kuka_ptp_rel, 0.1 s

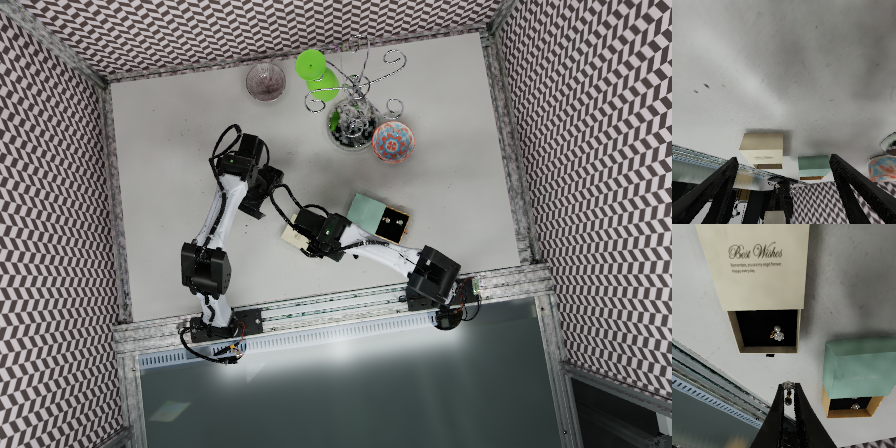R joints 56 105 80 -67 0 4, 180 -36 79, -3 -4 -100, 79 -61 0, 10. L joints -21 116 96 -74 17 -74, 325 128 87, -19 -25 -95, 81 -59 -1, 94. Camera 82 -18 1495, 10 -1 -99, -14 -99 0

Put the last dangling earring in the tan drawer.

R: PTP_REL {A1 -1.75, A2 -2.52, A3 -3.18, A4 0.64, A5 -0.16, A6 -2.30}
R: GRIP(5.8)
L: GRIP(94.5)
